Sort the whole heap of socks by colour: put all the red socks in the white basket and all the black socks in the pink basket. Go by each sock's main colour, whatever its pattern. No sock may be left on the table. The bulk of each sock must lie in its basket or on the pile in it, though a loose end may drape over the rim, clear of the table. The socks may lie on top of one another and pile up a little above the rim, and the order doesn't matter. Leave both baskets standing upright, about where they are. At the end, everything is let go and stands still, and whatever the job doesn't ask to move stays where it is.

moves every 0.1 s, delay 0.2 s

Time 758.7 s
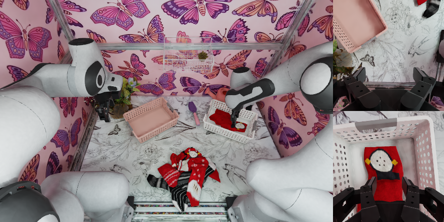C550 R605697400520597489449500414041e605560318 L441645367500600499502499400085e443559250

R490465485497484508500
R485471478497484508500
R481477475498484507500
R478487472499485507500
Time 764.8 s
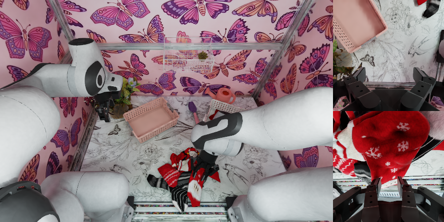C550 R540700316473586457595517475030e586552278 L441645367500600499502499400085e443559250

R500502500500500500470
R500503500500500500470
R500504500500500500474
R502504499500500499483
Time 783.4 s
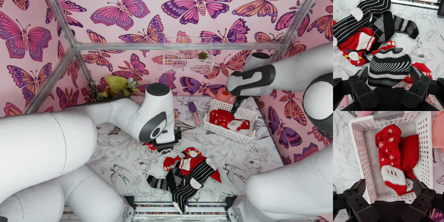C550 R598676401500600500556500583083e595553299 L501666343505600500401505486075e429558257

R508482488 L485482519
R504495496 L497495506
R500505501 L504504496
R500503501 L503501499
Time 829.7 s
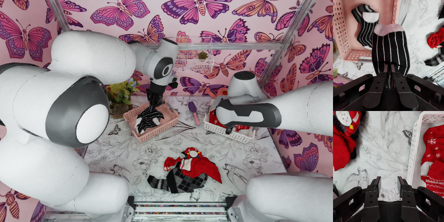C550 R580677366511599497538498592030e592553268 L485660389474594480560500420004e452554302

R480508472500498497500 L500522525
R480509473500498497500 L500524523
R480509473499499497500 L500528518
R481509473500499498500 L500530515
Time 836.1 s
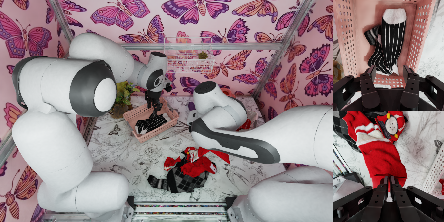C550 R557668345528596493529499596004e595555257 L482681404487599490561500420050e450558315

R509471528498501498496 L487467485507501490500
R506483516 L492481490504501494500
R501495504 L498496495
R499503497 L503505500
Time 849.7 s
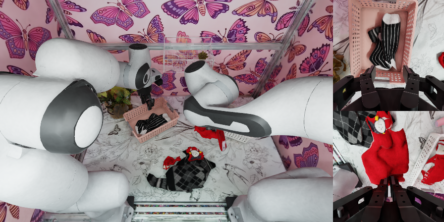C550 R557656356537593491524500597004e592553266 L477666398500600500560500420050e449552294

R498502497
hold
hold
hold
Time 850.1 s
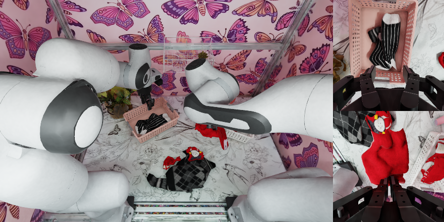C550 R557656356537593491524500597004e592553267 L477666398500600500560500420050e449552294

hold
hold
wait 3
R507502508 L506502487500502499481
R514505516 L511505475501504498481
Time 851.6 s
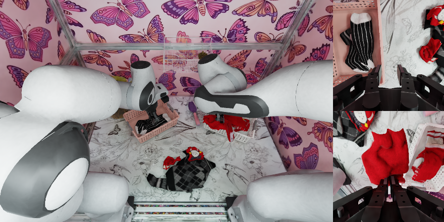C550 R570660370536593490525501597004e590552276 L487671375507600501549497413030e449552275

R517506523 L515506469501505496500
R517506523 L516507470501505497500
R517506522 L517508472501505497500
R517507521 L518508470502505497500
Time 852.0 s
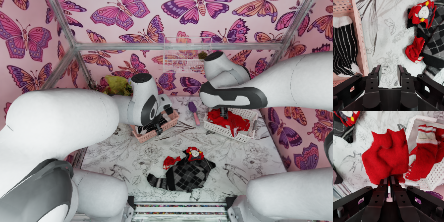C550 R577663378536593490525501597004e590551282 L493674362512599502542497409030e446554265

R517507522 L518508472502505497500
R517507522 L520508472502505497500
R517507522 L521508473501505497500
R517508521 L521509474501505497500e496503493
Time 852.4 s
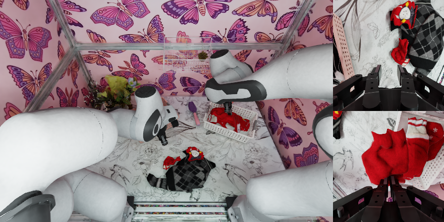C550 R584665386536593490525501597004e590551290 L501677350516599503535497406030e442555260

R517509521 L522509475501505497500e499501496
R516511521 L523510476501505497500
R514515519 L524511477501505497500
R513519517 L524512478501504497500
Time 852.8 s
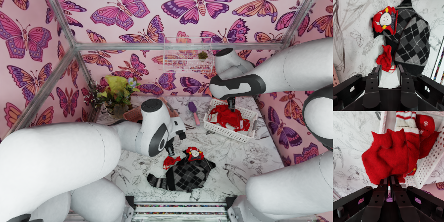C550 R591669394536593490525501597004e591552297 L510681339520598502527497404030e440556259

R510522514 L523514478501504496500
R508523512 L523514478502505496500
R505525509 L521518480502505497500
R504526506 L521520481501505497500
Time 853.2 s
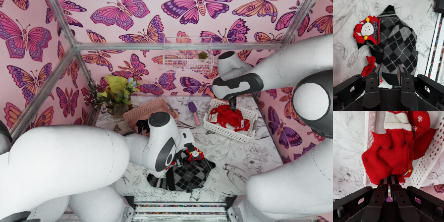C550 R596676400536593490524501597004e592554306 L519685329525597502520497402030e441554264

R503516504 L513513490500503498500
R502513503 L509514494500502498500
R501513502 L507515495501503498500
R500517502 L509520492501503498500
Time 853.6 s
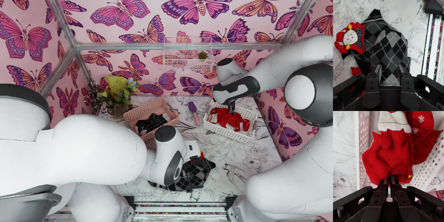C550 R597685401536593490524501597004e592557313 L526692322528596502514498401030e449552275

R501512502 L506512497
R501506502 L504506501
R501505502 L501507500
R500507501 L500512499
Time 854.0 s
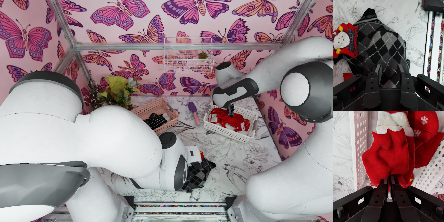C550 R597690401536593490524501597004e592558316 L528698320530596502511498401030e457553283

R500507502 L502510500500501499500
R501506502 L502507501
R501505502 L502506500
R500506501 L502507499
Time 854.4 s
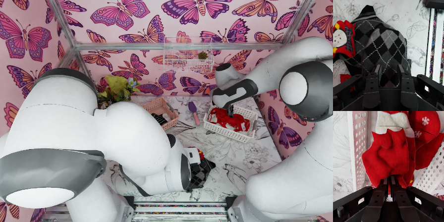C550 R597692401536593490524501597004e592558317 L528702320530595501511498401030e462554287

R500506501 L502507500
R500504501 L501504500
R500502502 L501501501
R501501502
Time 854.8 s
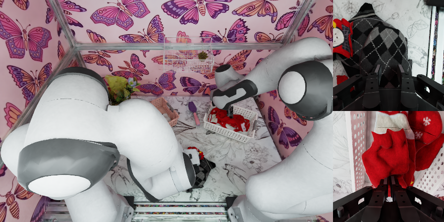C550 R597693401536593490524501597004e592559318 L528705320530595501510498401030e466555290

R501501502
hold
hold
hold
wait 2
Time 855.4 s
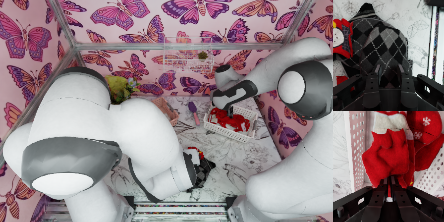C550 R597694402536593490524501597004e592559318 L528705320530595501510498401030e466555291

hold
hold
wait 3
R499500500500500500540 L501502501
R499499500500500500540 L501504502
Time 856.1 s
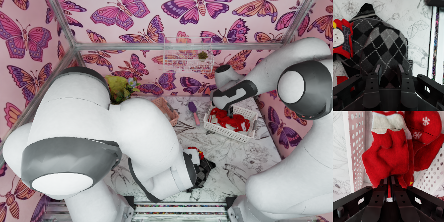C550 R598694402536593490524501597004e592559319 L528705320531595501510498401030e466555291

R500499500500500500540 L501507503
R501499499500500500534 L501508504
R500499499500500500525 L501506502
R499499499500500500516 L501505501
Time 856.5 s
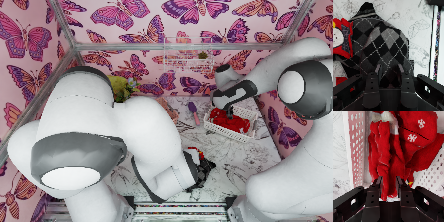C550 R597694402536593490524500597030e592559319 L529707321531595501510498401030e468556293

R500499499500500500507 L500505500
L500506500
L500506500
L500506500
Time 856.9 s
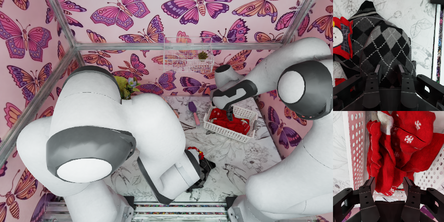C550 R597694402536593490524500597050e592559319 L529709322531595501510498401030e471557295

L500500500
hold
hold
hold
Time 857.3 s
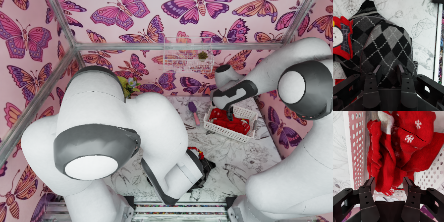C550 R598693402536593490524500597050e592559318 L529709322531595502510498401030e472557296

L499502500500500499470
L499502500500500499470
L501502500500500500474
L500503499500500501483
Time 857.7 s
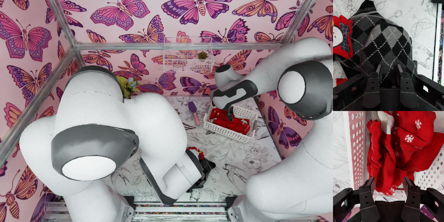C550 R598693402536593490524500597050e592559318 L529709322532595502510498401022e471557296

L499502501500500501490
L499501501500500501495
L498500501500500501495
L498500500500500501495
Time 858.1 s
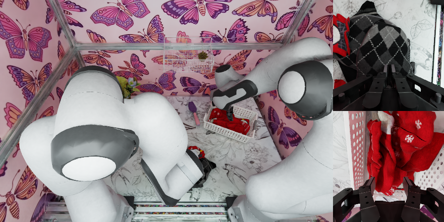C550 R598693402536593490524500597050e592559318 L529709322532595502510498401005e471557296

L498489500
L499478500
L496466503500499500496
L492464504
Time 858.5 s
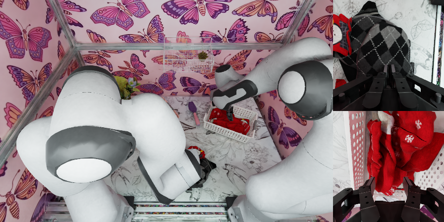C550 R597693402536593490524500597050e592559318 L529706322531595502510499401005e468556293

L493473505500499500496
L491476510500497500496
L490477514500496500496
L490478514
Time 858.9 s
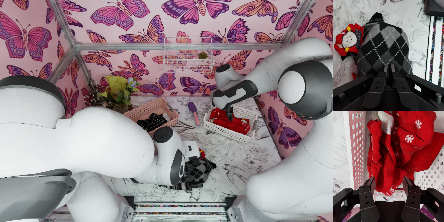C550 R597693402536593490524500597050e592559318 L527693324532595503512499401005e451552278

L488479514500497500496
L486481518500496500496
L487483518
L487483517500497500496
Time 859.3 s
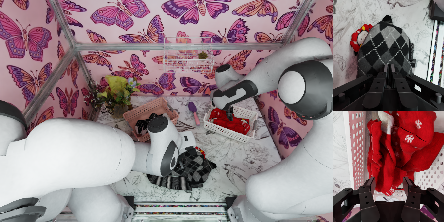C550 R597693402536593490524501597050e592559318 L523685331532595505517499402005e442553267

L486484519500496500496e497506479
L486485519e499506481
R500487500 L485482520500498500496
R500474500 L484479524500496500496
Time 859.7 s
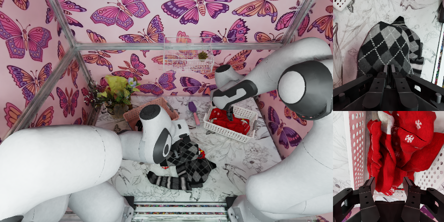C550 R597693402536593490524501597050e592558318 L517677339532594507522499403004e438555259

R501465499501500504500 L479474530500495499496
R501468497502500509500 L479475529500496499496
R504472495503500512500 L480477528500496500496
R506472495503500513500 L480476529500496500496
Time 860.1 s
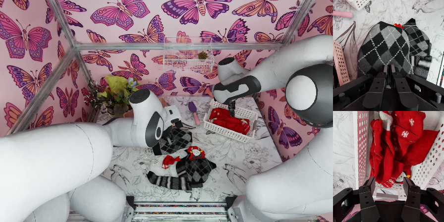C550 R597683402533594492524500597050e593556310 L509669350533594509528500404004e438558253

R505471493503500513500 L480475530500495500496
R506471492503500513500 L480475528500496500496
R509471489503500514500 L480477528500496500496
R510470488503499514500 L480476529500496499496
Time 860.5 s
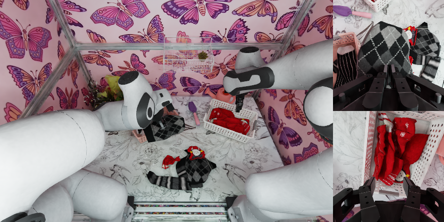C550 R599670400514599496525500597050e594552297 L501659363532594512535500406004e440558253

R508483493502499508500 L489487517
R502497498 L498497505e505499502
R497506501 L503502498e504501498
R500503502
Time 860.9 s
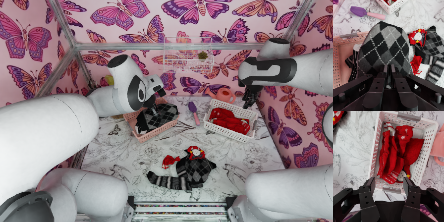C550 R603660396499600500524500597050e595551285 L494651372533594513539500408004e443557254

R502499501
hold
hold
hold
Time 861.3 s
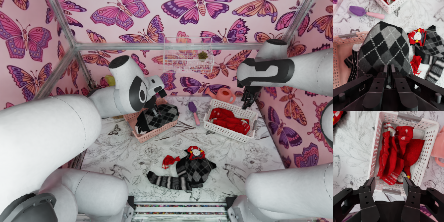C550 R602661396500600500524500597050e595551286 L495652372532594513539500408004e444557254

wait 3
R490505493499499500535 L497505507
R479510487498498500535 L494511514
R472513482498497500531 L491517520
R472511482499497501522 L492516521
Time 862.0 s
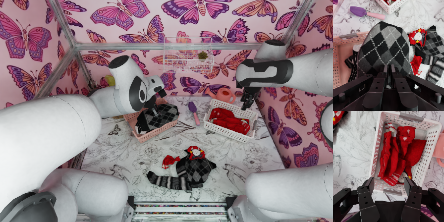C550 R600663394500600499523501597058e594551286 L494653373532594514539500408004e444557256

R475511482499497501513 L492514520
R474512482499497501500 L492514519
R473513483499497501500 L491516519
R473512483499497501500 L492515519
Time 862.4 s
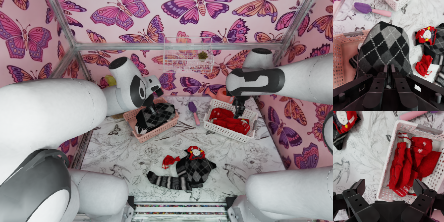C550 R589668387500600496518504598085e593551283 L491659381532594513539500408004e445553267

R473512483499497500500 L493515520
R473511482499497500500 L492515520
R473512482499497501500 L492516520
R474512483499497501500 L492515519
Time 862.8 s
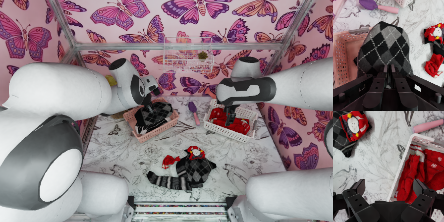C550 R578673380501600493513507599085e592551282 L487665388532594513539500408004e446552278

R473512483499497501500 L493515518
R472512483499497501500 L492517518
R473513483498497501500 L493518517
R474514483498497501500 L493519516
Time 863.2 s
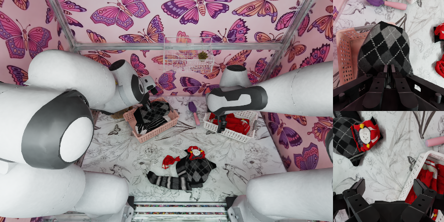C550 R567678373501600491508509599085e591551281 L484672396532594513539500408004e447552290

R474516484498497501500 L495520514500500501496
R475517484499497501500 L495522513
R477519484499497501500 L496523511
R478521484499497501500 L497524509
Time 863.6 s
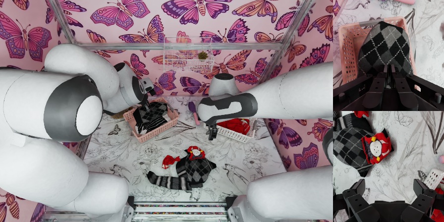C550 R556684365501599488503512599085e589551284 L482680402532594513539500408004e448553301

R481524486498497500500 L498524506
R483527487498497500500 L499524505
R488527491499497501500 L500522503
R493523494499498501500 L501518502
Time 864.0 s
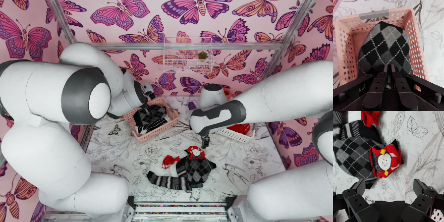C550 R548694359501599486498514599085e587552291 L480690405531594513539500408004e449556310

R497519496 L501514501
R498510499 L501507502
R498508499500499500500 L500506502
R500508499 L500505501
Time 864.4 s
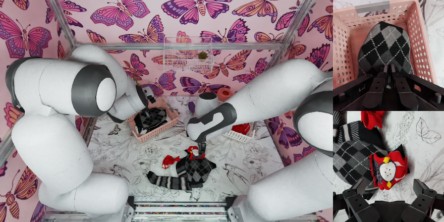C550 R545703356501599484495516599085e584553300 L480696405531594513539500408004e450558316

R500511499 L500507500
R500510500 L501506501
R500507500 L501505501
R500507499 L500505501
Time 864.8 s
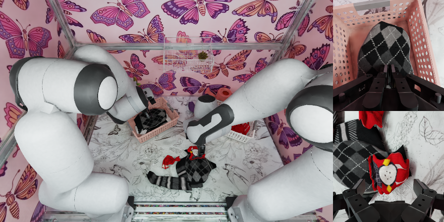C550 R545706355501599483494517598085e583554303 L480698405531594513539500408004e450559318

R500508499 L500505501
R500508499 L500505501
R500504500 L501503501
hold
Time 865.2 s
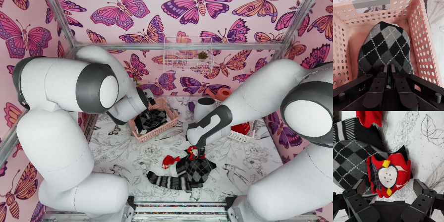C550 R545709355501599483494517598085e582555306 L480700405531594513539500408004e450559319

hold
hold
hold
hold
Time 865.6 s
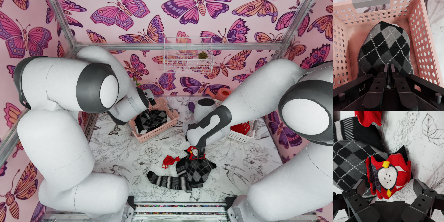C550 R545710355501599484494516598085e582556307 L480701405531594513539500408004e450560320

hold
hold
R501502500500498500500 L500499500500500500540
R502505500500496500500 L500499500500500500540
R501505500 L500499500500500500540
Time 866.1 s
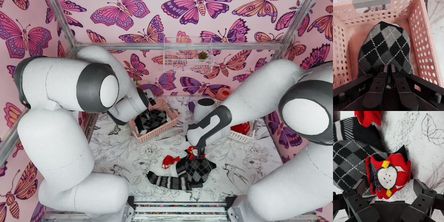C550 R545710355501599484494516598085e582556307 L480701405531594513539500408006e450560320

R501507501500498500500 L500499499500500500534
R501507501500497500500 L500499499500500500526
R501506501 L500499499500500500517
R500506500 L500500499500500500508
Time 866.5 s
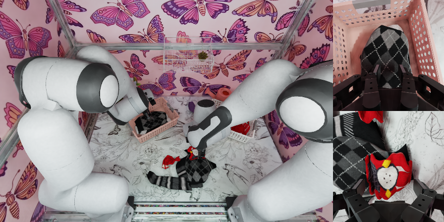C550 R545712355502599484489516598085e581556309 L480701405531594513539500408037e450560320

R499506500
R499505500
R499504500
R500500500
